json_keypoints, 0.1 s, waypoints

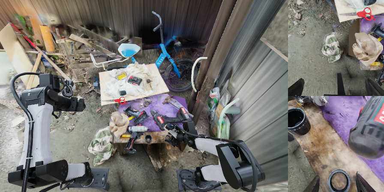R 244 -161 24, 36 61 -70, 85 -52 -2, 53. L 274 358 314, 49 1 -87, 2 -100 -1, 92. Camera -120 -12 852, 66 2 -75, 2 -100 -1
{"right": {"points": [200.5, -234.4, 108.3, 212.7, -142.1, 24.3, 274.7, -179.8, 23.2]}, "left": {"points": [215.6, 356.0, 419.1, 274.8, 301.8, 313.8, 273.0, 413.6, 314.6]}}

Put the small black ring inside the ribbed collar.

{"right": {"points": [200.7, -234.1, 102.8, 213.9, -144.3, 16.4, 274.9, -182.7, 15.9]}, "left": {"points": [215.6, 356.0, 419.1, 274.9, 301.8, 313.9, 273.1, 413.6, 314.7]}}
